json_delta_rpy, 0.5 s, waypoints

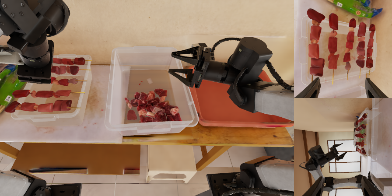R 295 -97 269, 34 94 -1, -1 0 -100, 60. L 296 288 261, 40 43 -81, 90 0 44, 69. Camera -59 11 570, 61 -5 -79, -7 -100 2

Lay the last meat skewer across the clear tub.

{"done": true}
